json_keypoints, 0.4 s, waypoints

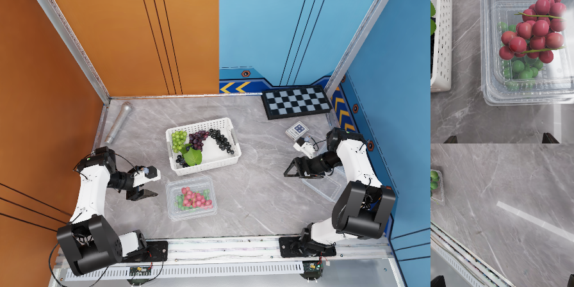R 231 -269 146, -2 62 -79, 16 -78 -61, 90. L 202 244 154, 8 -68 -72, -99 -12 -1, 61. Camera -107 22 976, 50 0 -86, -3 -100 -1
{"right": {"points": [233.1, -342.4, 241.0, 222.0, -225.9, 180.0, 239.3, -311.1, 113.0]}, "left": {"points": [191.9, 326.3, 240.5, 161.5, 239.5, 153.3, 242.1, 248.9, 153.7]}}

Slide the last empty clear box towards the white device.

{"right": {"points": [240.2, -413.9, 229.6, 217.4, -342.4, 124.7, 275.3, -414.4, 105.5]}, "left": {"points": [190.9, 325.6, 238.3, 159.8, 238.8, 151.6, 239.8, 247.8, 151.2]}}
